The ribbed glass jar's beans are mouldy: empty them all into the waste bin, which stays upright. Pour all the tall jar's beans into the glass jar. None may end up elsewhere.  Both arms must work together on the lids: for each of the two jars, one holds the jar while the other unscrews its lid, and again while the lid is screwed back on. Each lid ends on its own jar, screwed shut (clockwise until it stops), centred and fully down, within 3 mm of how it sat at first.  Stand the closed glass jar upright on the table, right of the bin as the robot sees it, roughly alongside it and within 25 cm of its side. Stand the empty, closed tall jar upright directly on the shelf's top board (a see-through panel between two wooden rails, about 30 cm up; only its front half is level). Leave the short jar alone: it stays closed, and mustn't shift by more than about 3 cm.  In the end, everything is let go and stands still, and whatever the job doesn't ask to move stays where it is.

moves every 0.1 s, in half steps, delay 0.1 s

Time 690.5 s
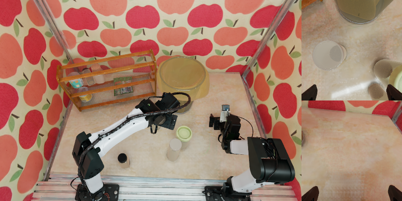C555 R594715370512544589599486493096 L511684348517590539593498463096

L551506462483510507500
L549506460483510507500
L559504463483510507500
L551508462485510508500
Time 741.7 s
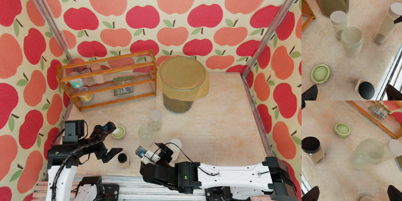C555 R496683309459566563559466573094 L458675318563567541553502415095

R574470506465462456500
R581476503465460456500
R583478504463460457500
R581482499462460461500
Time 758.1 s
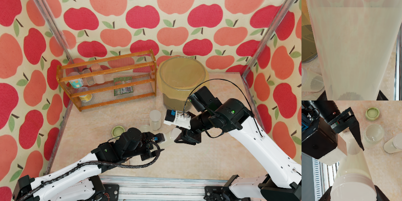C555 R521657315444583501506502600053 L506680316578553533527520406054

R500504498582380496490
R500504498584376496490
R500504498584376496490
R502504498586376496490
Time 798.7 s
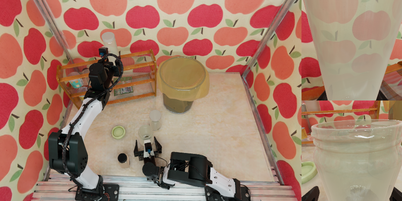C555 R488717336481504598598502519094 L452640411516501599599500484054

R503500517501506494500 L500504500
R503500517501506494500 L500504500
R503500517501506494500 L500504500
R506502513501504494500 L500504500
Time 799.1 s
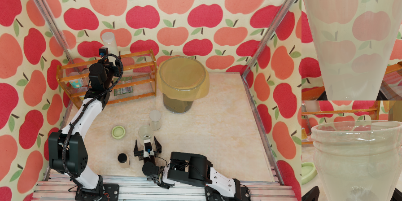C555 R488716337482503598598503518094 L452640411516501599599500484054

R507504509501504494500 L500504500
R504504503 L500504500
L500504500
L500504500
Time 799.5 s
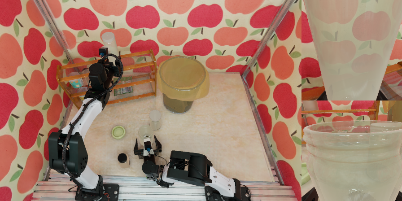C555 R488717338483503598599500517094 L452640411516501599599500484054

L500504500
L500504500
L500504500
L500504500
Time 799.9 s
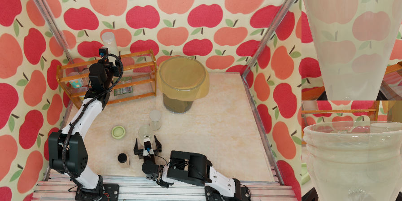C555 R488717338483503599599500517094 L452640411516501599599500484054

L500504500
L500504500
hold
R500500500500500500466 L500504500498500500540
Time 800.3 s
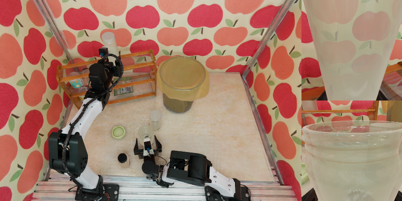C555 R488717338484503599599500516094 L452640411516501599599500484054

R500500500500500500466 L500504500498500500540
R500500500500498500481 L500502500498500500530
R498500500500498500484
R498500500500498500484
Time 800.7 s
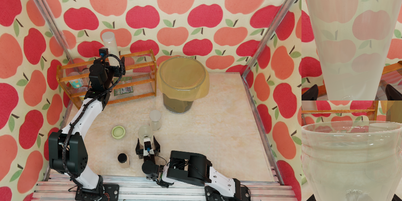C555 R488717338484503599599500516077 L452641411516502599599500484095

R498500500500498500484
hold
hold
L499492494
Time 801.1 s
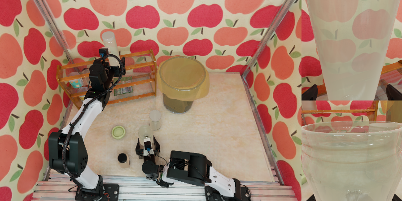C555 R488717338484503599599500516077 L452641411516502599599500484095

L496488485504500501500
L493484466
L491480446
L486464425504498499500
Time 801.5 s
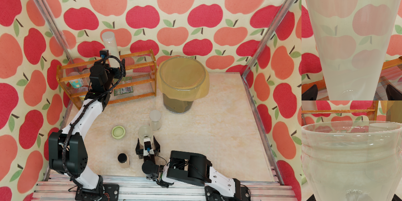C555 R488717338484503599599500516077 L452646409516506599599500484095

L484450414505498497500
L486460416497492491500
L487486421486488487500
L485520431470484483500
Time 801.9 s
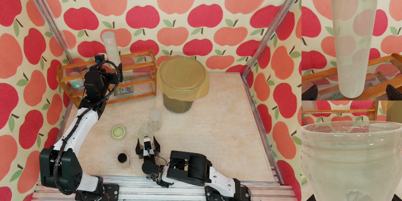C555 R488717338484503599599500516077 L449639397513505599599498487095

L488544437459482481500
L488562441453478480500
L485570443451476480500
L485568443453476478500
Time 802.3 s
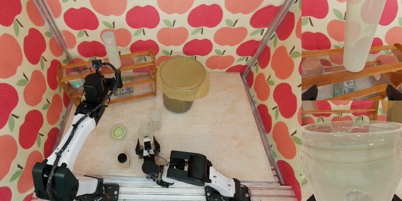C555 R488717338484503599599500516077 L449646390508523597599489495095

L483562444455474478500
L485556445459474477500
L487554445459474477500
L489560445459474479500
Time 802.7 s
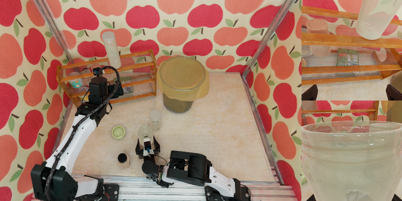C555 R488717338484503599599500516077 L447662382500550587597480512095

L491562446459474479500
L495568448459472481500
L494574450457472481500
L496580451454472482500
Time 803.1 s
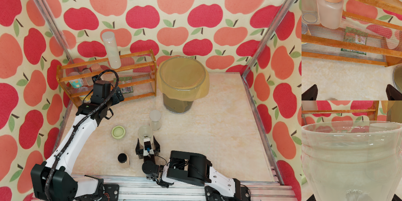C555 R488717338484503599599500516077 L446673374496567574593475528095

L496580451454472482500
L499576447454472482500
L503572448456474482500
L505570446454474482500
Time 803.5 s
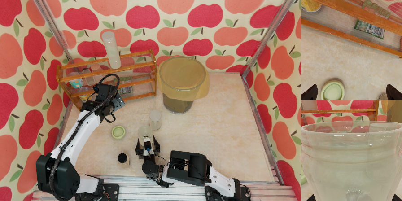C555 R488717338484503599599500516077 L445685368493582557587477544095

L507570446454474482500
L507570446454472484500
L507570446454472484500
L506564452456472484500
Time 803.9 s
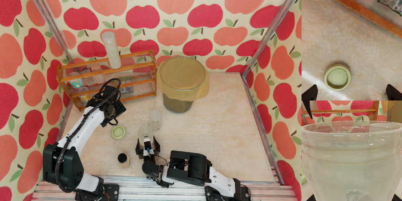C555 R488717338484503599599500516077 L446697361493593536579483559095

L505556458460474485500
L504544464465478488500
L501532472471480491500
L502524476477484492500
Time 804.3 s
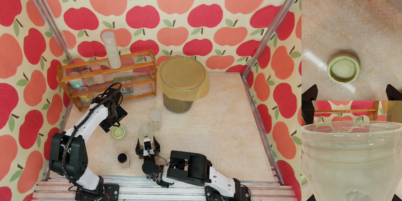C555 R488717338484503599599500516077 L448707356496598517571491570095

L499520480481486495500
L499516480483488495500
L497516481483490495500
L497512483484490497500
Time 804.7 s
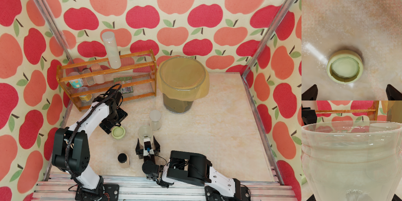C555 R488717338484503599599500516077 L448711354499600509567494574095

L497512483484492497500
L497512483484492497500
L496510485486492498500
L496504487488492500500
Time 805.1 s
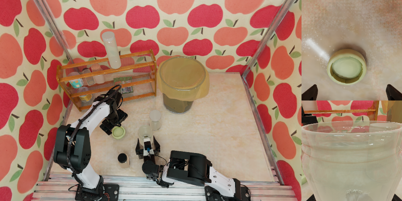C555 R488717338484503599599500516077 L448714354500600505565496576095

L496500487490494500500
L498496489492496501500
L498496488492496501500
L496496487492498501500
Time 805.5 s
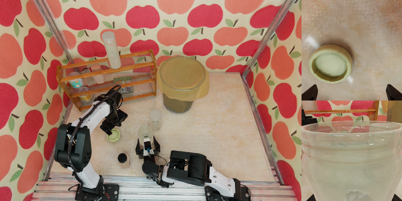C555 R488717338484503599599500516077 L448714353501600503563497577095

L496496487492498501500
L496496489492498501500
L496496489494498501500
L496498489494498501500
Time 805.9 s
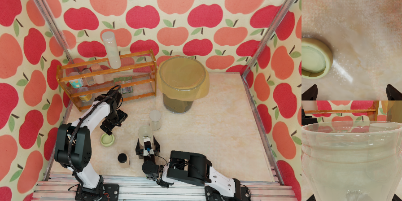C555 R488717338484503599599500516077 L448714353501600503563497577095

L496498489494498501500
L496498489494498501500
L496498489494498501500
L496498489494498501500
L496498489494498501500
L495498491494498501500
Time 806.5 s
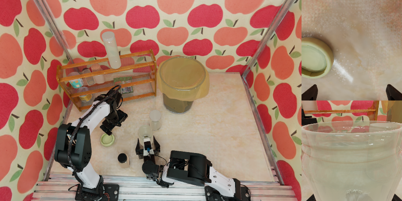C555 R488717338484503599599500516077 L448714353501600502563498578095

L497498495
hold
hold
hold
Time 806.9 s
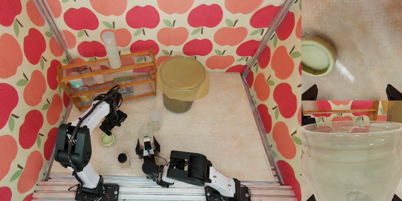C555 R488717338484503599599500516077 L448714352501600500563499578095

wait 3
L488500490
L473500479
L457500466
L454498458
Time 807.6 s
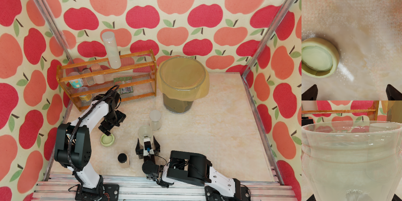C555 R488717338484503599599500516077 L444715350500600498560502580095

L460490463506506499500
L468488470506508499500
L476492476506510499500
L483496483506510501500
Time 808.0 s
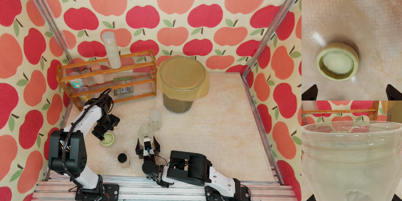C555 R488717338484503599599500516077 L438714345501600498559501580095

L487498484504508501500
L488496486506506501500
L486496486506506501500
L485496483506506501500
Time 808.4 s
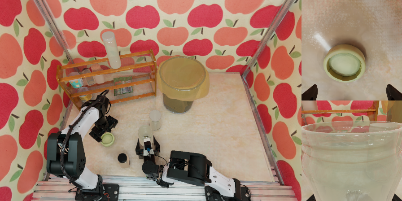C555 R488717338484503599599500516077 L436715343501600497560502580095

L484494485506506501500
L488496488506506501500
L493496493506506501500
L497496495506506501500
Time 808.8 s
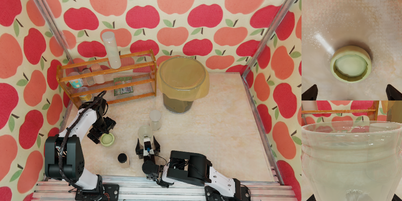C555 R488717338484503599599500516077 L434714341501600497560502580095

L499496496506506501500
L499496496506506501500
L499496496506504501500
L498496498506504501500
L498496498506504501500
L499498496506504501500
L499496496506504501500
L499496496506504501500
L498496498506504501500
L498496498506504501500
L498496498506504501500
L498496498506504501500
L498496498506504501500
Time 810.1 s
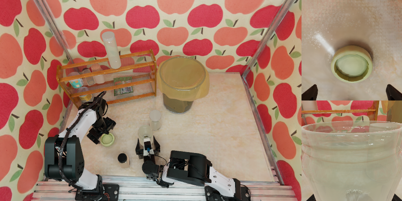C555 R488717338484503599599500516077 L434715341501600498561501579095

L498496498506504501500
hold
hold
hold
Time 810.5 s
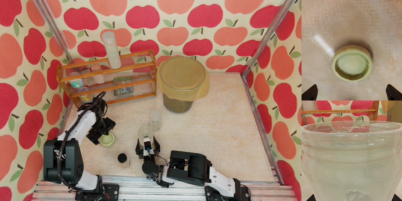C555 R488717338484503599599500516077 L434714341501600500562499579095

hold
hold
hold
hold
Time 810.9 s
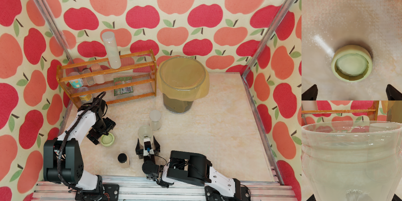C555 R488717338484503599599500516077 L434714341501600500562499578095

L498508502
L498514502
L500530500
L500542502
L500536502
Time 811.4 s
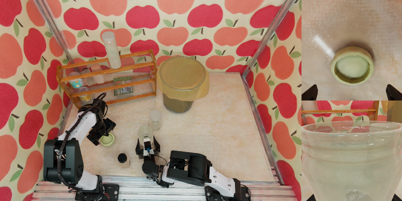C555 R488717338484503599599500516077 L434716340501600501562499578095

L499536506
L501538508
L499540506
L499534504
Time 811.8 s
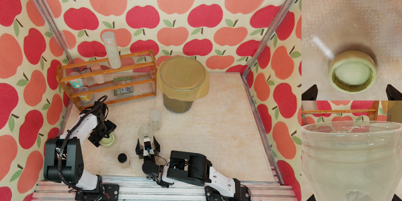C555 R488717338484503599599500516077 L434721340501600501562498578095

L499528504
L499528504
L500530502
L500528500
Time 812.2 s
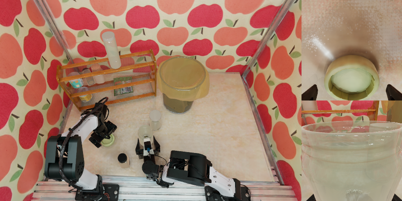C555 R488717338484503599599500516077 L434724341501600502562498578095

L500526500
L500524500
L498520498
L498518498
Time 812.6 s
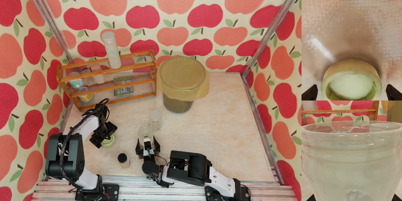C555 R488717338484503599599500516077 L434726341501600503562498578095

L498514498
L498514498
L499514496494500501500
L499514496494500501500
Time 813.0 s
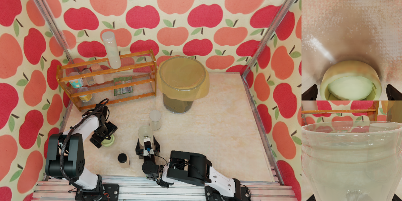C555 R488717338484503599599500516077 L434726341500600503562497578095

L499514496494500501500
L501512496494500499500
L501512496494500499500
L501510496
L500508498
L500506498
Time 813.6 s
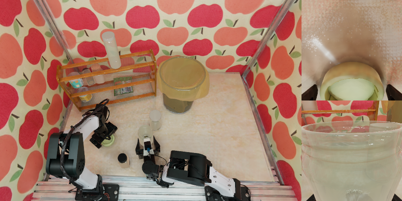C555 R488717338484503599599500516077 L433727341500600502562498578095

L500506498
L500506498
L502506498
L502506498
L502506498
L502504498
L502504498
L502504498
L502504498
L502504498
L502504498
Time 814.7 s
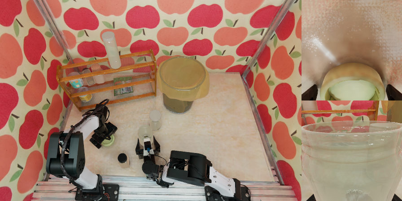C555 R488717338484503599599500516077 L433728341500600501562499578095

hold
hold
hold
hold
L502500500500500500465
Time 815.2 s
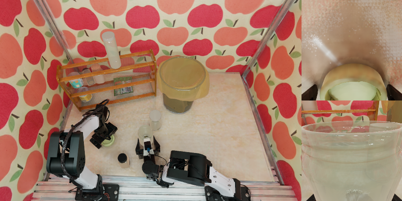C555 R488717338484503599599500516077 L433728341500600500562499578095

L502500500500500500465
L500500500500500500481
L500500500500500500484
L500500500500500500484
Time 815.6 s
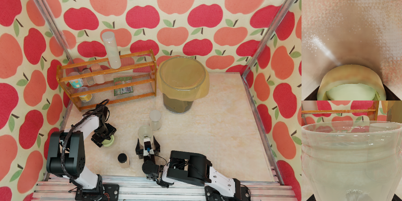C555 R488717338484503599599500516077 L434728341501600500562499578078

L500500500500500500484
L500492500
L500486500
L506462501
L510440502
L532408505503498496490
L550386506505496495490
L575374498504498490490
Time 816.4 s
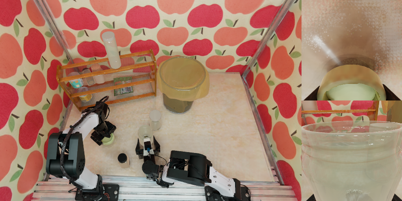C555 R488717338484503599599500516077 L437719343501600501563498578078

L587374488500496488490
L597380480496494487490
L602386475494492489490
L606394475493492491490
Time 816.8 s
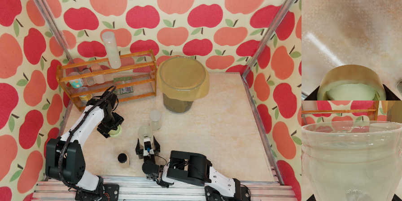C555 R488717338484503599599500516077 L452701345507600504564492576078

L608402476493492493490
L599432478490492498490
L589458478487490504490
L576474480489490506490
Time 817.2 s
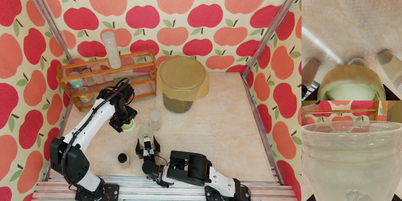C555 R488717338484503599599500516077 L471688344511599504565490575078

L547480484491490507490
L537488484495490507490
L531494483496490510490
L533500485498492510490
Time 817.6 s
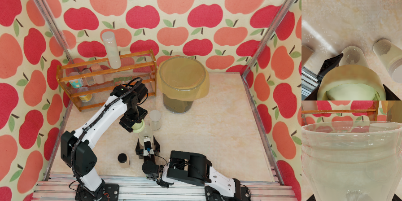C555 R488717338484503599599500516077 L479687342509600501564494577078

L535500488498494510490
L526498490500494510490
L517494495501494508490
L511496494503494509490
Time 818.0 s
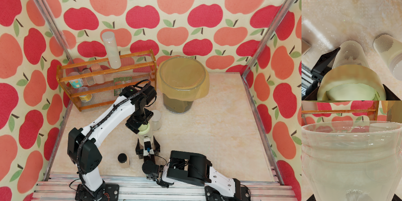C555 R488717338484503599599500516077 L485688341506600499564497577078

L508498491501496508490
L508500491501496508490
L510500489501496508490
L510500491501496506490
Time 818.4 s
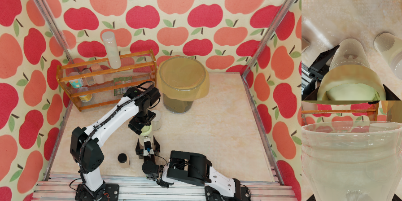C555 R488717338484503599599500516077 L487690340503600499563499578078

L505496495501498506490
L500492498
L496492499
L496492497
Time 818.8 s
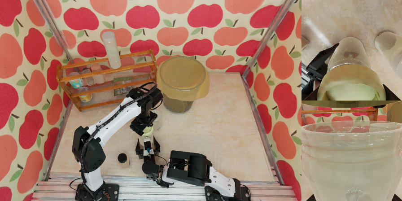C555 R488717338484503599599500516077 L489690339502600499563499578078

L494492497
L494492497
L496492497
L494492497
L494492497
L494492497
L496492497
L496492497
L496492497
L499494496
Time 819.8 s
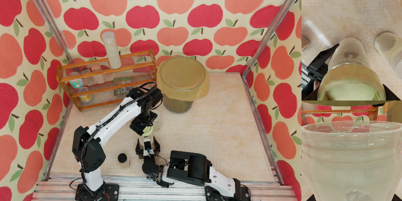C555 R488717338484503599599500516077 L488690339502600499562500578078

L499494496
L498494498
L498494498
L498494498
L498494498
L498494498
L498494498
L498494498
L498494498
L498496498
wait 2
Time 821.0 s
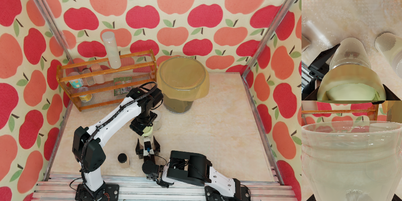C555 R488717338484503599599500516077 L488689339501600499562500578078

hold
L500504498
L500508498
L501518496
L501528496
L501536496
L504530501
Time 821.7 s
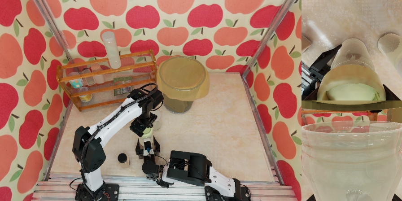C555 R488717338484503599599500516077 L488692338499600498562502578078

L506524503505500497490
L498522502
L498518502
L498518502
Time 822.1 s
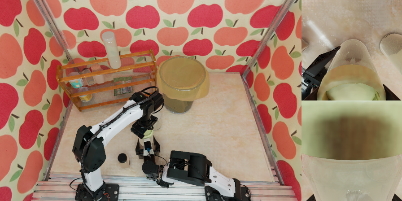C555 R488717338484503599599500516077 L488697338499600498562502578078

L498512502
L498510502
L498512502
L498512502
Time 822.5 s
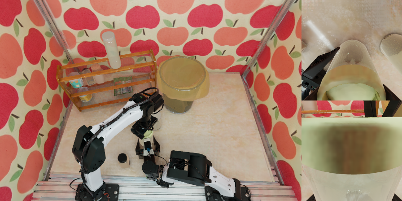C555 R488717338484503599599500516077 L488697338500600499562501578078

L498512502
L498512502
L498512502
L498512502
L498512502
